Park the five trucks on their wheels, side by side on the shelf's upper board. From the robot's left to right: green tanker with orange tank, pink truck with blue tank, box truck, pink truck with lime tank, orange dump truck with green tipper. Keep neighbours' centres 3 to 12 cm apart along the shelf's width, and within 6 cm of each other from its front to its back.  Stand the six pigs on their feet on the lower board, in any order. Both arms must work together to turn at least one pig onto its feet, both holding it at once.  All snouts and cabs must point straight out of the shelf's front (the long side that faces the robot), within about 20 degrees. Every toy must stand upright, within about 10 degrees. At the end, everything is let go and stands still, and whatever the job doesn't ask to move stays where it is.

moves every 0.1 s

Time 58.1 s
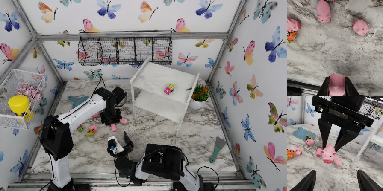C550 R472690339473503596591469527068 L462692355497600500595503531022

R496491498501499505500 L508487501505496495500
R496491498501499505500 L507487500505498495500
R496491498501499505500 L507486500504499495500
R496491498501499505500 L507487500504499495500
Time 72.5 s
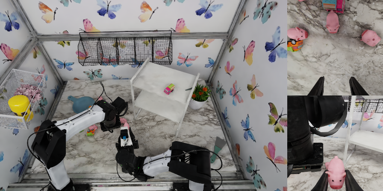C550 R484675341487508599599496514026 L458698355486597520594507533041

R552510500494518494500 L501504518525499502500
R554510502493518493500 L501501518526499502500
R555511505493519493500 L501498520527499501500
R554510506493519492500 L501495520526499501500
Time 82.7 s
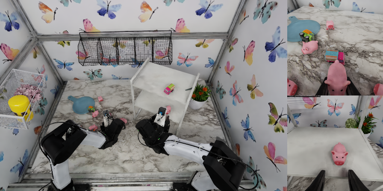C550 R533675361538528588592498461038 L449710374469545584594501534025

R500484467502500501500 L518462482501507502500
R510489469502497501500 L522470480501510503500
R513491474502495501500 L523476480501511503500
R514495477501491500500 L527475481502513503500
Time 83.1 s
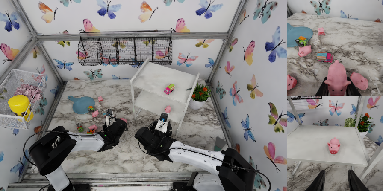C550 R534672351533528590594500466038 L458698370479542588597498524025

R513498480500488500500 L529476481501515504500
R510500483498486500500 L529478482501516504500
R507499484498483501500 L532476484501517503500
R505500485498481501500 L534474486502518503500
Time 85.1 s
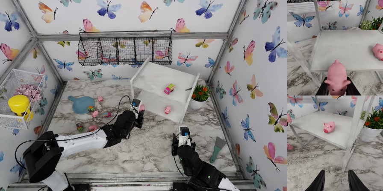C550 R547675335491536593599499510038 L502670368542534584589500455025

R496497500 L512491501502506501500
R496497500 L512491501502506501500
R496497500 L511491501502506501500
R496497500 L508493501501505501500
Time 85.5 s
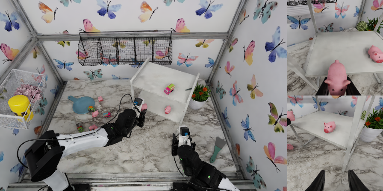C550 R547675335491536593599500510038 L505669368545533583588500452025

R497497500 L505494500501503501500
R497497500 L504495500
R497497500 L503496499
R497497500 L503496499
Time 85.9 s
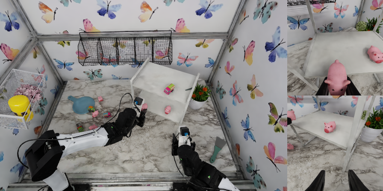C550 R547675335490536593599500511038 L505669369546534582587500451025

R497497500 L503495499
R497497500 L503495499
R497497500 L503495499
R497497500 L503495499
R498497500 L503495499
R498497500 L503495500
R498497500 L503496500
R498497500 L502497500
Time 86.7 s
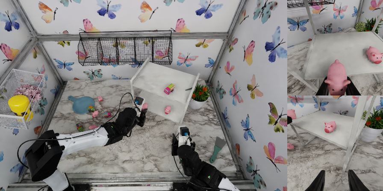C550 R547675335490536593599500511038 L506668369547533582587501450025

R498497500
R498497500
R498497500
R498497500
R499497501
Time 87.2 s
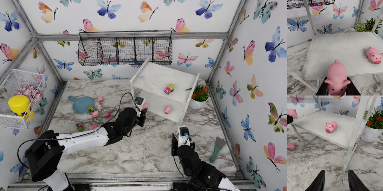C550 R547675334489536593599500512038 L506668369547533582587501450025

R500497501
R500497501
R500497501
R500497501
R500497501
R500497501
R500497501
R501497501 L504503507
R501497501 L507505514
R501498501 L510510521
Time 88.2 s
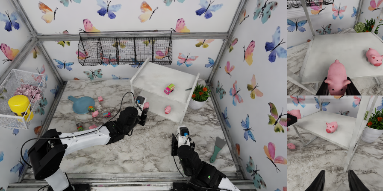C550 R546675334489536593599500512038 L507668370547533582586501450025

R501498501 L508513523
R501498501 L507509519501500500500
L507505516
L506501513503500498500
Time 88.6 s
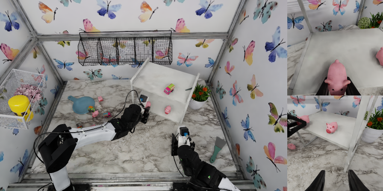C550 R546675335489535593599500512038 L510674376546536581586503450025

L506499512503500497500
L504501511502499498500
L502499509502499498500
L502499508502499498500
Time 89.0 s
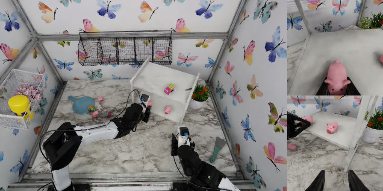C550 R546675335488535593599501512038 L511676379546536581586503450025

L501501507502499498500
L501503508
L500503507
L500501506
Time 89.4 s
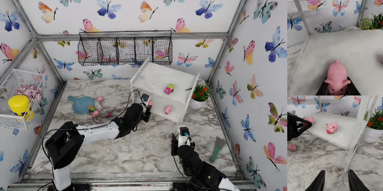C550 R546675335488535593599501512038 L512676380546534582587502450025

L499501504
L499502504
L498502503
L498502503
L498502503
L498502503
L498502503
L498502503
L498502503
L498502503
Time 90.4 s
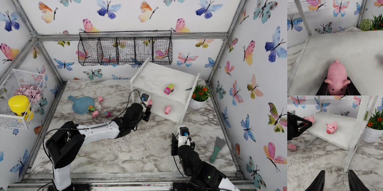C550 R546675335488535593599501512038 L512676381546533582587502450024

L499502501
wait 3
L500502500
L500502500
hold
L499502499
L499502499
L499502499
L499502499
L499502499
L499502499
L499502499
L499502499500500500514
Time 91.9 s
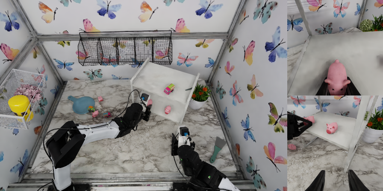C550 R546675335488535593599501512038 L512676381546533582587502450027

L499502499500500500512
L499502499500500500507
L499502499
L499502499
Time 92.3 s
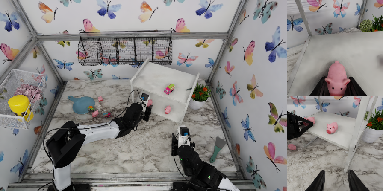C550 R546675335488535593599501512038 L512676381546533582587502450036

L499502499
L500502499
L499502500
L499502500
L500502499
L500502499
L499502500
L500502500
L500502500
L500502499
L499502500
L499502500
hold
L500502499
L500502499
L500502500
L499502500
hold
L500502499
L500502499
L500502499
L499502500
L499502500
L500502499
L500502499
L500502500
L495498487
L491495474
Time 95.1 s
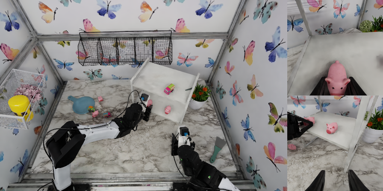C550 R546675335488535593599501512037 L511676380547532583587501450036

L482493463497498500500
L477490458495496499500
L476488464494494497500
L472489475492489493500
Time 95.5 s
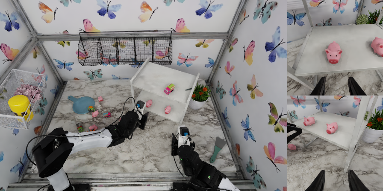C550 R546675335488535593599501512037 L506676368546536582587500451036

L470491483489484489500
L468497490486481487500
L468502495484480486500
L468504498483479486500
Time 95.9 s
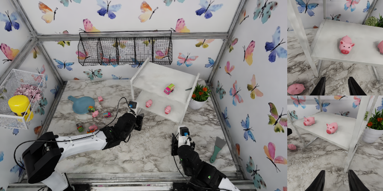C550 R546675335488535593599501512037 L499676365538540583592488463036

L468506499483479486500
L467505500483478486500
L467502501484477485500
L469499501484477485500
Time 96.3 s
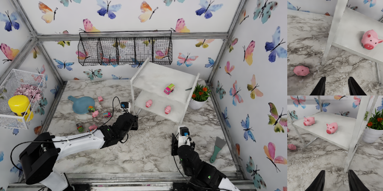C550 R546675335488535593599501512037 L490683365527553581595472487036

L470496501485477484500
L471493503485477484515
L472494502485478484515
L473494502485478484509
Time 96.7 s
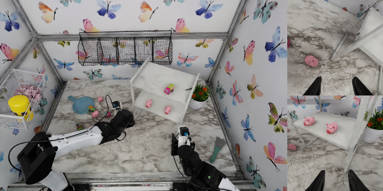C550 R546675335488535593599501512037 L481686366516562576591460513050

L475496501485479484500
L475497501484480484500
L476498501484480484500
L476499501484480485500
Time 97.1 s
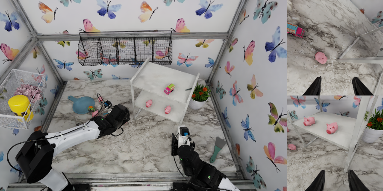C550 R546675335488535593599501512037 L473688367511571569580452537051

L477501501483480485500
L478503501483480485500
L478506502482481486500
L478509502481481487500
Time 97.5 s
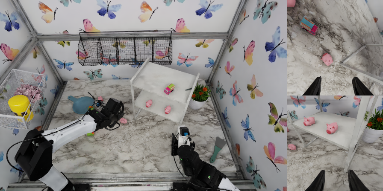C550 R546675335488535593599501512037 L466690370509579560563449558051

L478510502481481487500
L478509502481481487500
L479508501481481487500
L480508502481481486500
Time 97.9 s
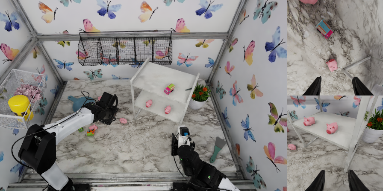C550 R546675335488535593599501512037 L458694373509587548544453576051

L480508502481482486500
L480508502481482486500
L480508503480482487500
L481507503480482487500
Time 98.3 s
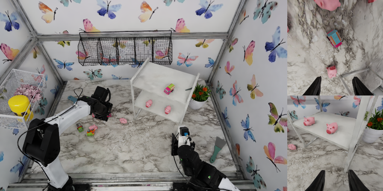C550 R546675335488535593599501512037 L452697376513592538525460588051

L482507503480481487500
L481508501480481486500
L482507500480482487500
L489504496484487490500
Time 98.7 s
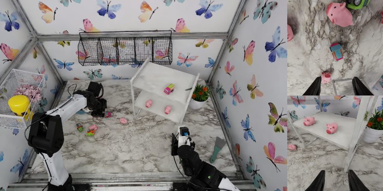C550 R546675335488535593599501512037 L444701381519595526502473596051

L492502496485488491500
L493501495486490492500
L492501497487490492500
L491502496487490493500
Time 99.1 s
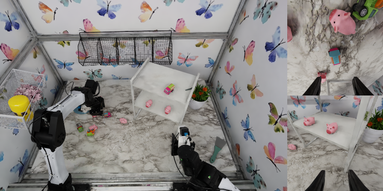C550 R546675335488535593599501512037 L441702383524595520491481598051

L493501493488491494500
L496500493489492494500
L496499494489492495500
L494499495489492495500
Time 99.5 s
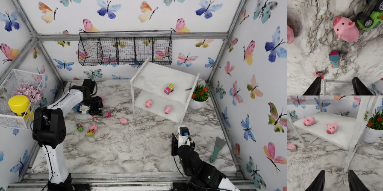C550 R546675335488535593599501512037 L439703384528595516484488598051

L495499495490493496500
L497498491491495497500
L500498490492497498500
L502496490494497498500
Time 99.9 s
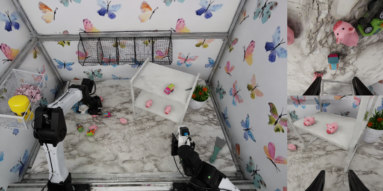C550 R546675335488535593599501512037 L438704385529595514481491598051

L501497491494497498500
L501497491494498499500
L501497491494498499500
L500497491495498499500
L500497491495498499500
L500497491495498499500
L500497492495498499500
L500497492495498499500
L500497492495498499500
L500497492495498499500
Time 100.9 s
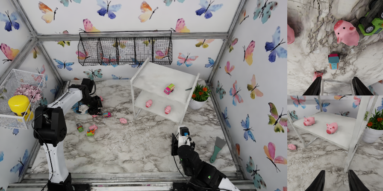C550 R546675335488535593599501512037 L438704384529595514481492598051

L500497491495498499500
L500497493495498499500
L500497494496498499500
L500498496497499500500
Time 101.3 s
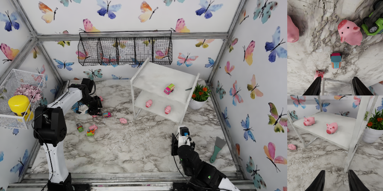C550 R546675335488535593599501512037 L438703383530595512480494598051

L500499496
L500499496
L500499497
L500499497
L500500497
L500500497
L500500497
L500500497
L505507499498498500500
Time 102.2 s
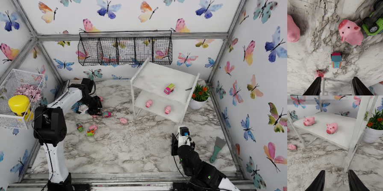C550 R546675335488535593599501512037 L438703383530595511479495598051

L510515502497498500500
L509514502498498500500
L510517502
L509515503
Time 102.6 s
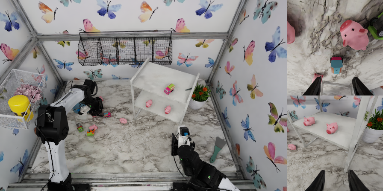C550 R546675335488535593599501512037 L439707384530595511477496597051

L508516502
L507519499
L506519497
L506517497
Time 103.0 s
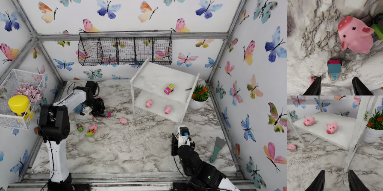C550 R546675335488535593599501512037 L441711385530595511477496597051

L505514497
L505513497
L504514496
L504514495
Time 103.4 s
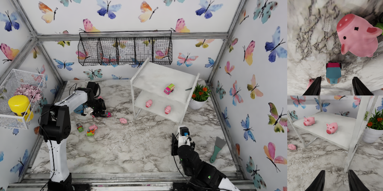C550 R546675335488535593599501512037 L442713386531594512477495597051

L503512495
L503509495
L502507495
L502506495
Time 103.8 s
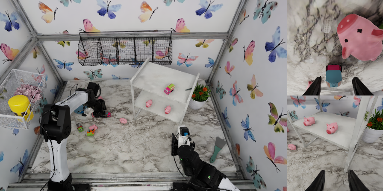C550 R546675335488535593599501512037 L442714386531594512477495597051

L502506494
L502506494
L502506494
L502507494
L502506494
L501506495
L500504496
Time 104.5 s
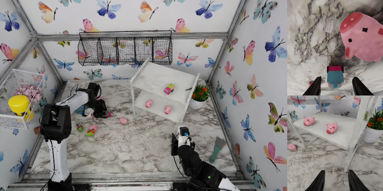C550 R546675335488535593599501512037 L443714386531594511477496597051

L500504496
L500505496
L500505496
L500505496
L500504496
L500504496
L500504497
L500503497
L499503497
L500503497
L500503497
L500503497
L499503498
L499503498
L499502498
L499502498
L498503498
L497503499
L497503499
L497503499
L497503499
L497502499
L498502499
L498502499
L498502499
L498502499
L498502499
L498502499
L498502499
L499501499
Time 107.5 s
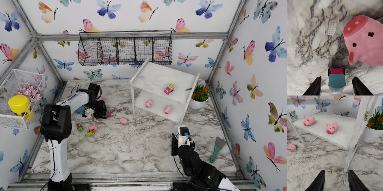C550 R546674335488535593599501512037 L443715385530595511477496597051

hold
hold
L499501499499500501470
L499501499499500500470
L499501499499500500483
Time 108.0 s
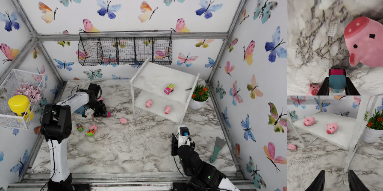C550 R546674335488535593599501512037 L442716385530595510477497597023

hold
hold
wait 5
R488496503502497499529 L497487499500501500495
R477492506504494499529 L495474499500501500507
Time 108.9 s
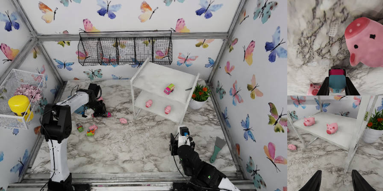C550 R546674335488535593599501512050 L442716385530595510477497597023

R465488510506491498517 L498460494501503501500
R459484513508489499500 L501450492503506500500
R462480513509489500500 L504447489505507500500
R459477512511488501500 L508448483507511500500
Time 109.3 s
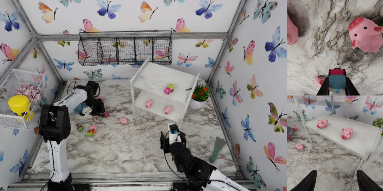C550 R535673338480532593597496522066 L441708382529596505481500598023

R454476510511486502500 L512452479509515500500
R452477508511485502500 L515459477509517500500
R451478506511485502500 L516466473509518501500
R449477504512484503500 L514470471508519501500
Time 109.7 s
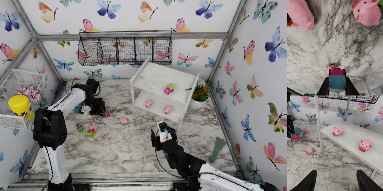C550 R522671341469526591594491534066 L445699375529595506496495600023

R451477502512484503500 L512471473508518501500
R450480499512484503500 L513469473509519501500
R449482496512483504500 L513468473510519501500
R450482494512484504500 L513470473510519501500
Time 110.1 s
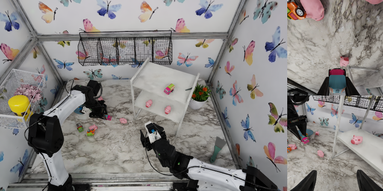C550 R508671341457521588587486547066 L449693367529595505514491599023

R451484491512484504500 L512470473510519501500
R450486488512484504500 L512471472509519501500
R453487486512484504500 L511473473509518501500
R453490484512484504500 L512472472509519500500
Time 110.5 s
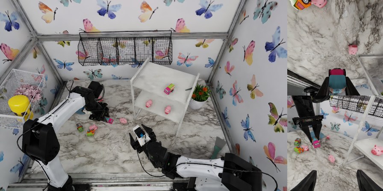C550 R495672338445515582580481557066 L454687359530595504531486594023

R454491482512484504500 L512472471509519500500
R456491482511485504500 L511473472509518501500
R459492482510486504500 L511474472509518501500
R465491483509488505500 L509476474508517501500
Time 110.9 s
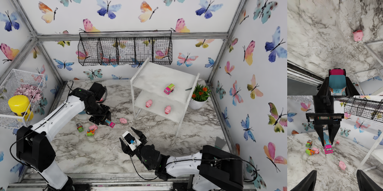C550 R483673334435509575572476565066 L458681351529595503548482586023

R469493484508489504500 L507478477508515500500
R474495485507490503500 L505480480507513500500
R482494489505493503500 L503484487506509500500
R489494492504495503500 L503485489506508500500
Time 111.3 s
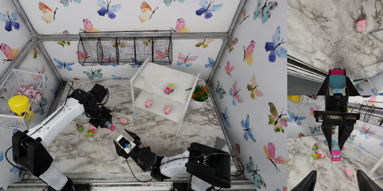C550 R476673331430505571568474569066 L460678346529596502557481580023

R493495493503496502500 L503485490506507499500
R494497494502497501500 L504483490507507499500
R494499494501497501500 L504482491508507498500
R494500494501497500500 L504482491508506498500
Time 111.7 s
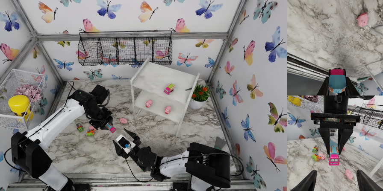C550 R476672331430502571568474569066 L461677343528596501562481576023

R495501494501497500500 L503483492507506498500
R495501495501497500500 L503484492507506498500
R495502495501497500500 L502486494506505499500
R495502495500497500500 L501486497506503498500
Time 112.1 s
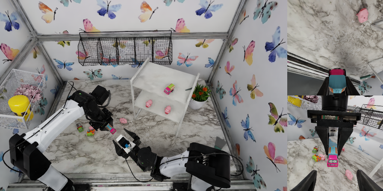C550 R476672331430502571568474568066 L462676341528596501565480573023

R495502495500497500500 L501487498506502498500
R495502494500497500500 L501487500506502498500
R495502494500497499500 L501486500507501497500
R495502495501497499500 L501486500507501497500
R495502495501497499500 L501486500507501497500
R495502494500497500500 L501487500506501497500
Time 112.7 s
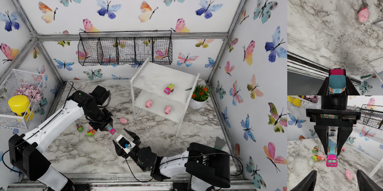C550 R476672331430502571568474568067 L462675341528596501566480573023

R495502494500497500500 L501488501506501498500
R495502495500497500500 L502490501505501498500
R495502495500497500500 L502492501505501498500
R495502494500497500500 L502492501504501498500
R495502494500497500500 L502493501504501498500
R495502495500497499500 L502493502504501498500
R495502495500497500500 L502493501504501498500
R495502495500497500500 L502493502504501498500
R495503494500497499500 L502493501504501498500
R495503494500497499500 L502493501504501498500
R495503494500497499500 L502493502504501498500
R495502495500497500500 L502493502504501498500
R495503494500497499500 L502493501504501498500
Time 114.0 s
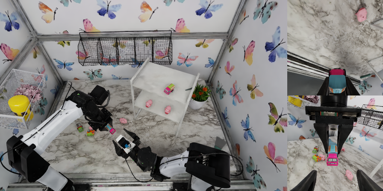C550 R476672330429502571568474569067 L462674341528596502566479573023

R496502495 L502493501504501498500
R496503496 L502493501504501498500
R497503496 L502493502504501498500
R497503496 L502493501504501498500
R497502496 L502493501504501498500
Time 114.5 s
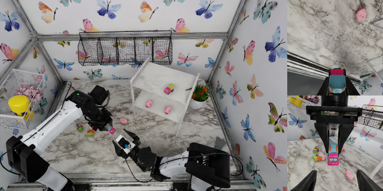C550 R476672330429502570568474569067 L462674341528596502566479572023

R497502497 L502494501504501499500
R497503497 L501495501503501499500
R497503496 L501495502503501499500
R497503497 L501495502503501499500
R497502497 L501495502503501498500
R492504502496498500500 L500498502501500499500
